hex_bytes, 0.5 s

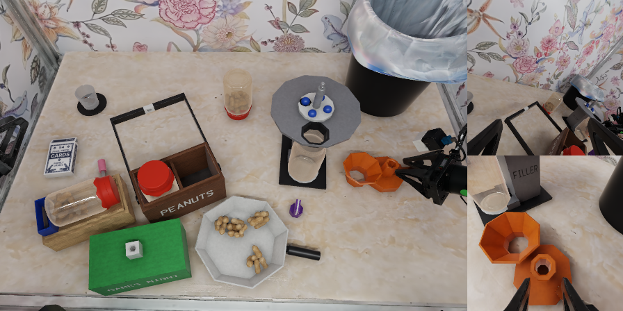R 360 641 340, -60 57 56, 67 -2 74, 35. L -385 449 330, 53 -7 85, 69 -55 -48, 92. Camera 710, -2 86 51, 100 2 0

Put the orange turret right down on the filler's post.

7D48048B4800800800A1380080080080080080009A
